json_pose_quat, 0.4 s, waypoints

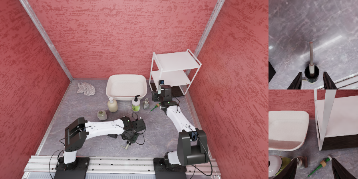R 432 -251 202, 83 12 -55, 11 -99 -5, 64. L 150 -57 55, 6 -5 -100, -49 -87 2, 37. Camera -110 -89 898, 64 1 -77, 1 -100 0
{"right": {"position": [0.432, -0.251, 0.202], "rotation": [0.049, -0.880, -0.036, -0.471], "gripper": 0.064}, "left": {"position": [0.150, -0.057, 0.055], "rotation": [0.017, 0.967, -0.250, 0.033], "gripper": 0.037}}

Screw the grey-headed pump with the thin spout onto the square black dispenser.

{"right": {"position": [0.433, -0.250, 0.202], "rotation": [0.053, -0.880, -0.041, -0.470]}, "left": {"position": [0.153, -0.059, 0.032], "rotation": [0.017, 0.968, -0.247, 0.032]}}
